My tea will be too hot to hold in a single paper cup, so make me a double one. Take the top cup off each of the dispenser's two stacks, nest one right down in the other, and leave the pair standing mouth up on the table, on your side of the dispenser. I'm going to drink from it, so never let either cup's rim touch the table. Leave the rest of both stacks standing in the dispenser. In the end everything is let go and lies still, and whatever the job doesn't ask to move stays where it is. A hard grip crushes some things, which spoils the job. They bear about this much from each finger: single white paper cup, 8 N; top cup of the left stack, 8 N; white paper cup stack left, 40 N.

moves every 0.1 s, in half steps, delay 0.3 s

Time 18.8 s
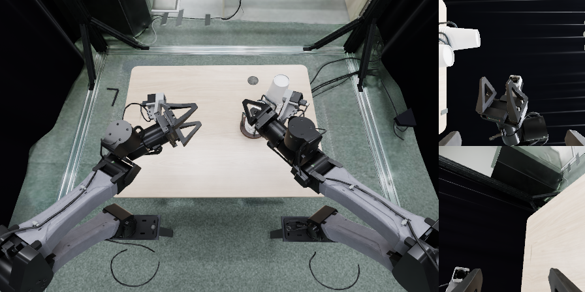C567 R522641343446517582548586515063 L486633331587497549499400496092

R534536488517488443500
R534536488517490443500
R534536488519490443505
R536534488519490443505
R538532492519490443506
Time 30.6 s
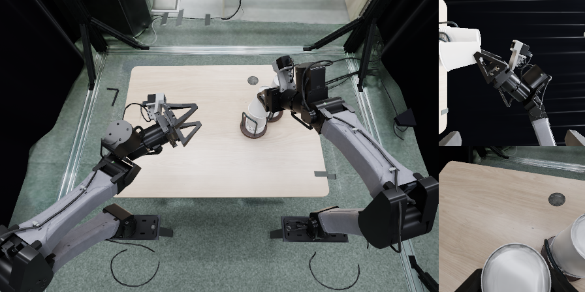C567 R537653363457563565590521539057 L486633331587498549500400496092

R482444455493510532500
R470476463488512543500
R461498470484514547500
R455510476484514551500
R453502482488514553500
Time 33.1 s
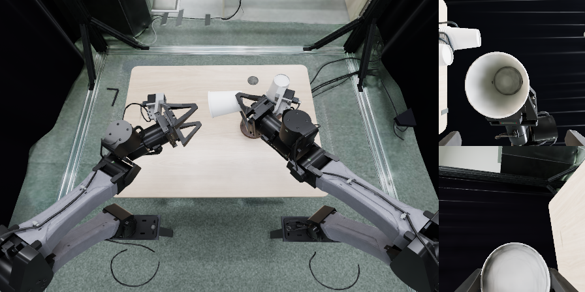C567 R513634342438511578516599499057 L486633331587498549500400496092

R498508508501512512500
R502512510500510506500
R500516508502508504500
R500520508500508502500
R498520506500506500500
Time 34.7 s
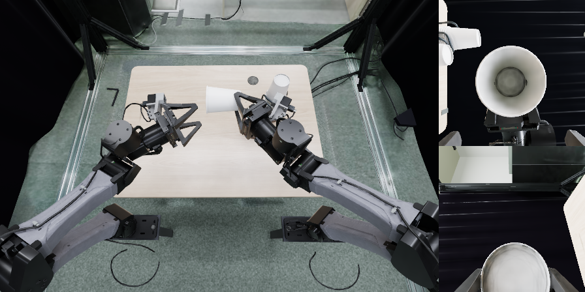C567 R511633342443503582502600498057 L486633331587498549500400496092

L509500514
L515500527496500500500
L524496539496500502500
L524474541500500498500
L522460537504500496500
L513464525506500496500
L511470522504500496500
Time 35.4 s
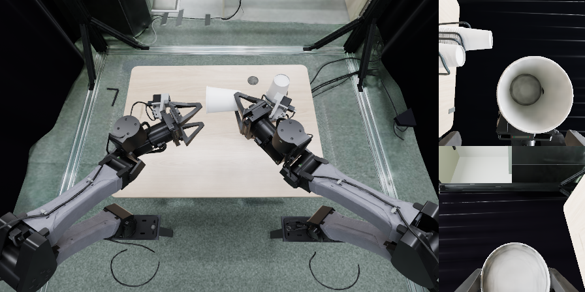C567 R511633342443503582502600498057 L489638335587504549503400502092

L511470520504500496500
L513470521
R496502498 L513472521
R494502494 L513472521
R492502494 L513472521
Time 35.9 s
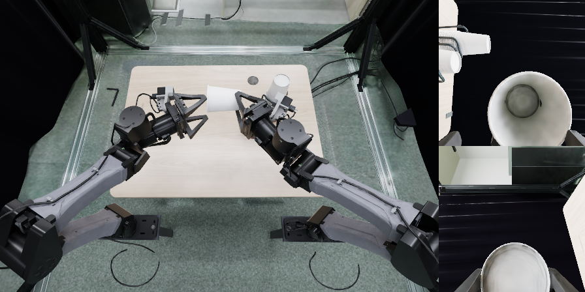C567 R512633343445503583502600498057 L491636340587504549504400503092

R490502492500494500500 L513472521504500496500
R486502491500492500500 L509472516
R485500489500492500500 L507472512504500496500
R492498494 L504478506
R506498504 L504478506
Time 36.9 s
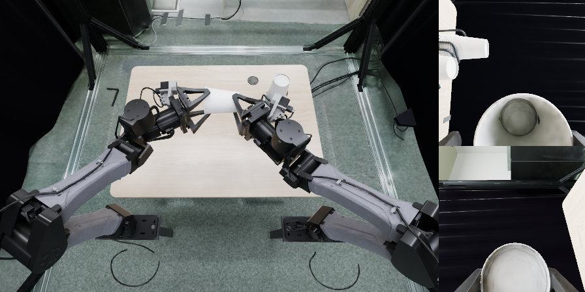C567 R510634341441504581503600498057 L493635343587504549503400502092

R506498504
R506498504
R506498504
R504496502
R504494502
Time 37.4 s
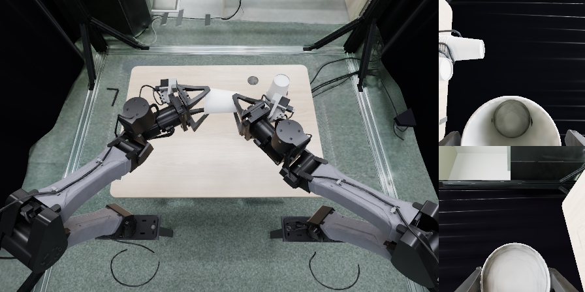C567 R510634341442504581503600498057 L494633344587503549502400502092

R502496502
R502496502
hold
hold
hold
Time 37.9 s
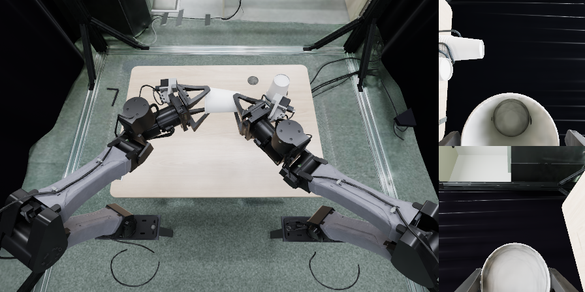C567 R510634342443503582503600498057 L494633344587503549502400502092

hold
L500498500502500500481
L500498500502500500481
L500498500502500500490
hold
hold
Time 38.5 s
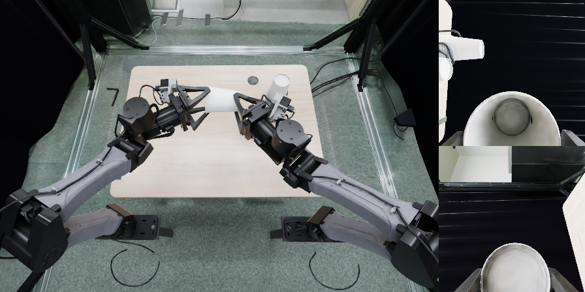C567 R511634342443502582502600499057 L494633344587503549502400502076

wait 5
R500502498498500500524
R498502498498500500524
R498502498498500500514
hold
hold
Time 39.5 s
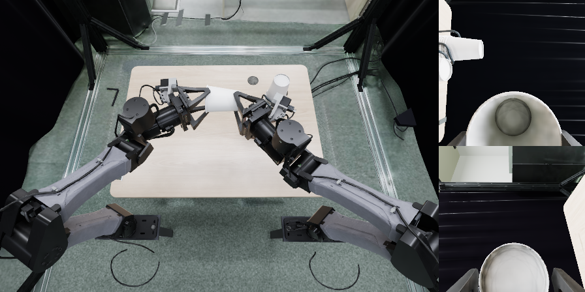C567 R511634342443502582502600499073 L494633344587502549502400502076

hold
R504502498 L486506499500500504500
R510502498 L472508497500502506500
R516500493 L482522491507506518500
R520498489 L495534480511510530500
R527498485500500502508 L517546467516516541500
R531500483500498502508 L528550463518518549500
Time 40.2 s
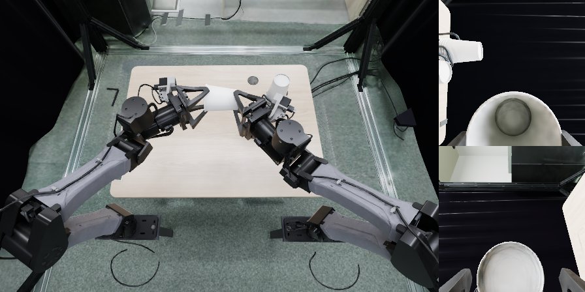C567 R511634342443503582503600498080 L492633345586502550504400498075

R533504480500496500507 L536550460520518551500
R533504476500492500500 L536556462521518555500
R533504470500486500500 L531566469519514557500
R533504466502480500500 L527574475517512559500
R530506463502476500500 L527582477517510559500
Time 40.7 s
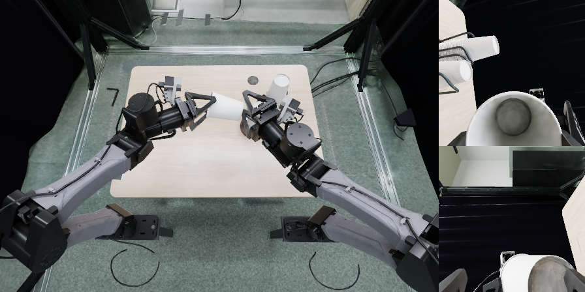C567 R518633340445502584502600499090 L497638340589517543527405482075

R524508459504472500500 L527588477515510561500
R520506457504468500500 L523588477515510561500
R518506455504468500500 L521582477517508561500
R518506455504466500500 L519580477519508561500
R516506451504466500500 L517580477519508563500
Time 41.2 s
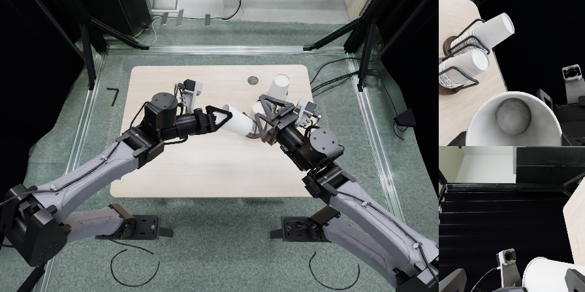C567 R528633336440499580500600502090 L506647336584537539551422464075

R516508451504464500500 L515580479519508563500
R514506449504464500500 L513578481519508563500
R514506449502464502500 L509578480521508563500
R514506447502462502500 L509576480521508563500
R512504449502464502500 L507576482521508563500
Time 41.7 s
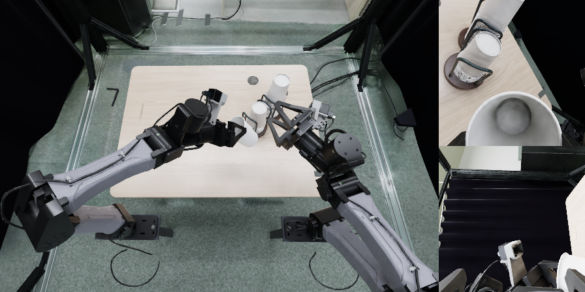C567 R536632332433495574500600506090 L513655332574554539567445450075

R512502449504464502500 L505576484519506561500
R508494450508464504500 L503586488515506559500
R508490450510466504500 L502594490513504559500
R502488454510470502500 L496598498504502552500
R498488458510474500500 L490594500500500544500
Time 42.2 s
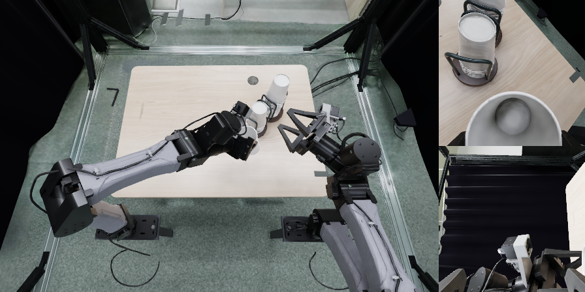C567 R544634327424494565497600506090 L522666328558569544574479436075

R496492464508478500500 L484580503496498536500
R497496472506482500500 L484566501495496528500
R497498476504484500500 L486556497495496524500
R499500482502486500500 L484552495493498520500
R499502486500490500500 L484548493493498520500
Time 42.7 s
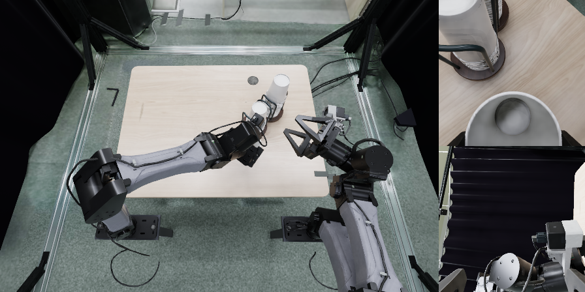C567 R546632323418490557495599510090 L525679329545578544575495434075

R499504486500492500500 L484544493493498518500
R497504488500492500500 L484538493493498518500
R498504490500494500500 L480538491495498516500
R498504492 L477538489495496516500
R498506494 L471538487495496516500
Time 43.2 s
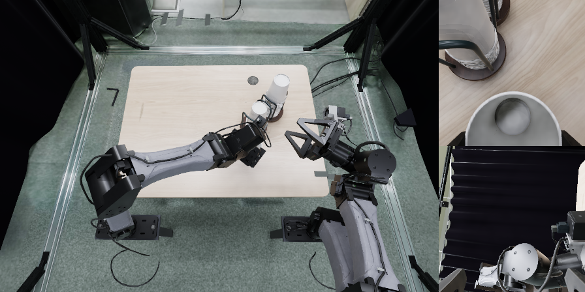C567 R546632321415489552495599512090 L527684330541580544575497434075

R500506496 L467540485495496514500
R500504498 L469540485495496514500
L469540485495496514500
L473534487495496514500
L473532487495498512500
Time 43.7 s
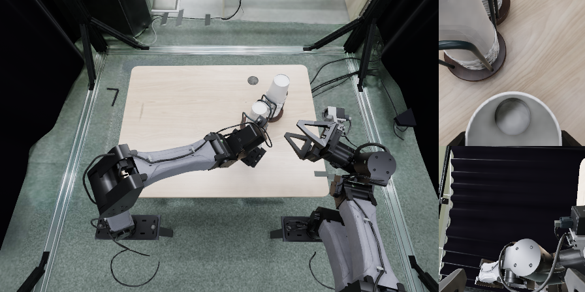C567 R546632320414489550495599512090 L527685330541580544575498434075

L473532487495498512500
L475532487495498512500
L482522491496498510500
L488514493496498508500
L488512495496498506500
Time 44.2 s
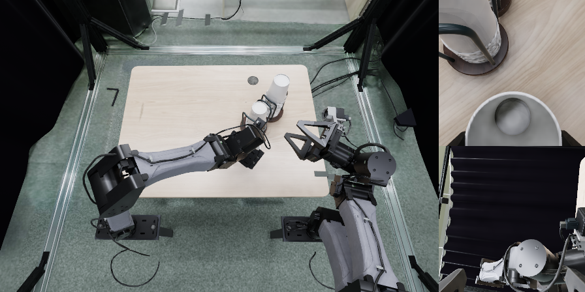C567 R546632319414489550495599512090 L525687329539582543575499434075

L488512495496498506500
L488512495496498506500
L490512496496498504500
L492510496
L492510496
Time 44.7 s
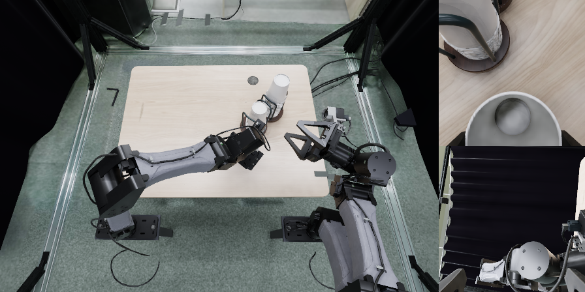C567 R546632319414489550495599512090 L525688329538582543575500434075

L492510496
L492510496
L494508496
L494510496
L494508496
L494508496
L494508496
L494508496
L494508496
L494508496
L498504498
L500500500
L500500500498500504517
L500500500498500504517
L510490506500502498510
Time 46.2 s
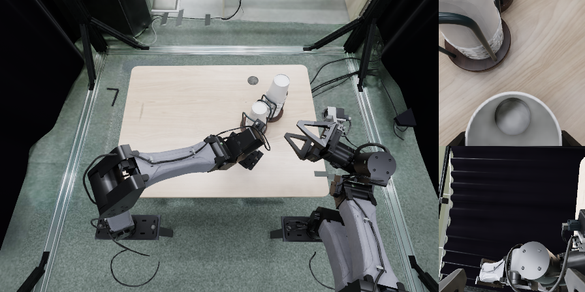C567 R546632319414489550495599512090 L525688329537582544576500435075

L529466515507502486500
L539452518509502480500
L541452518509502480500
R500502506500502494500 L535436512509502480500
R503502512501502488500 L526422503509502480500
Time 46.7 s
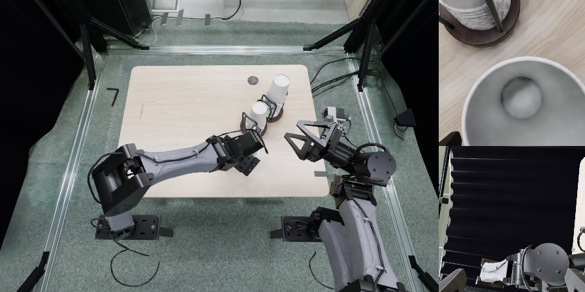C567 R546632319414489550495599512090 L519694326527588538576505435092

R505502520505504480500 L504406492507500476500
R505490524511506471500 L481392487503498472500
R505490524513506471500 L471398481499496474500
R505500530512508463500 L451418482493492468500
R508510536510508457500 L437442483484490463500
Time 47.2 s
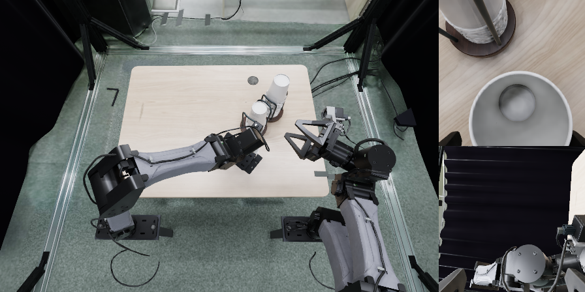C567 R546634321414494551500599511090 L521687327533585541576502435092

R505506526508506466500 L446468490487490471500
R503508524510506461500 L458452500488490458500
R503514524512506457500 L468440501490492448500
R503500530516506449500 L452434500487490441500
R506496536520506445500 L450422502487488437500
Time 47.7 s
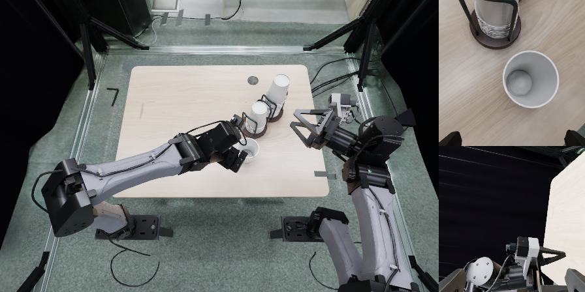C567 R548634329418509557520597515090 L510675323544581538578486439092

R508500536517508443500 L456416500489490432500
R508504536517508443500 L458420498489492434500
R510502538517508443496 L456424496487492435500
R512498540519508443500 L456422494487494435500
R514494541520508445500 L456422492489494434500
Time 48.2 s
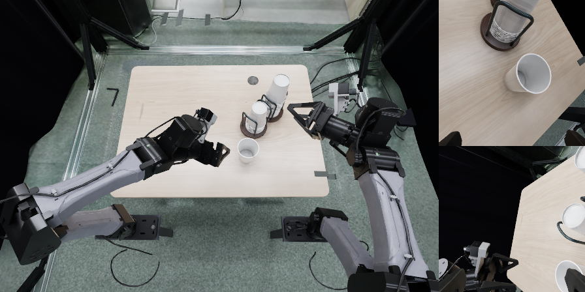C567 R550637337428531562551584518090 L495666323564568537575455452092

R516492543520510445500 L454420490489496434500
R516488543522510445500 L453420488491496434500
R516486545522510445500 L451418488491498436500
R518482547522510445500 L451420486491498436500
R518480549522510445500 L449418484493500436500
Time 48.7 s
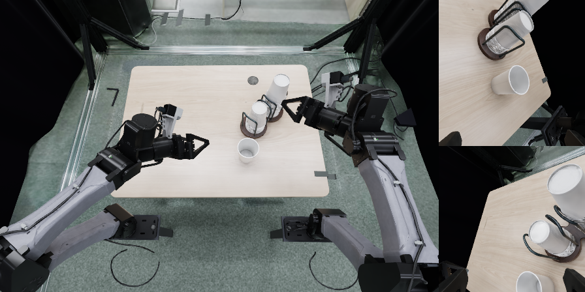C567 R551641343443547567575564519087 L483658323578550539562429466092

R518480551522510445495 L447422482493500438500
R518480551522510445495 L447420480495502438500
R519482557520512445500 L447418478495502440500
R519482559520510447500 L449422476497504444500
R516476551518508461500 L467434475502506458500
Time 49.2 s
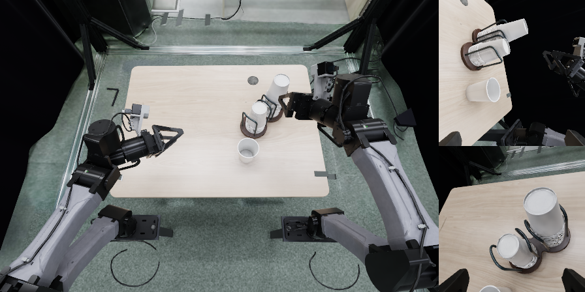C567 R553643351463558573592534520084 L470648324586524545536408482092

R510476548515506473500 L479442475505508468500
R504472548513504483500 L487450477507508476500
R494472550514500489500 L483458481509506482500
R492472546512500493500 L483466483509504486500
R490470541514498495500 L487472483509504488500
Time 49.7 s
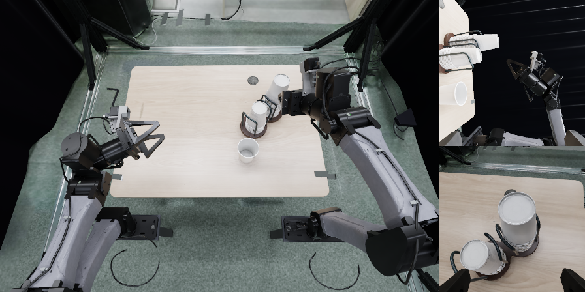C567 R556649358483565574598508516083 L460639324587502549508401491092

R488462539514498497500 L489476484510502490500
R488462537514498497500 L491480484510502492500
R486462539514498499500 L489480486510500494500
R486466535514498499500 L489482488508500494500
R485466533514498499500 L492486490508500496500
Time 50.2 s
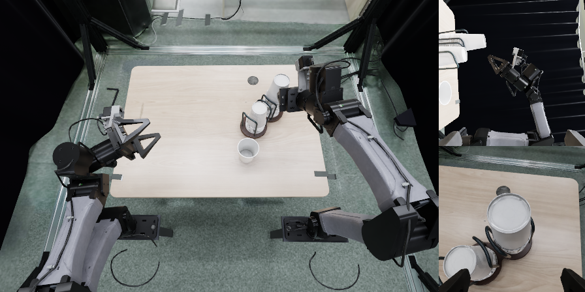C567 R556652363488568572599502515083 L457634322587493549497400491092

R487460531516498501500 L494492492506500498500
R487454529516498501500 L496496492506500500500
R487452527516498503500 L498500494
R487452527516498503500 L498500496506500500500
R487456523516496503500 L498500496506498500500
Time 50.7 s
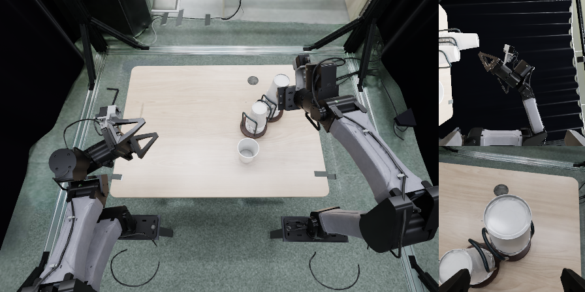C567 R556654364489570571599500515083 L456632321587491548494401491092

R487458523516496503500 L498500496506498500500
R489462521514498501500
R491474514510498502500
R494486508
hold
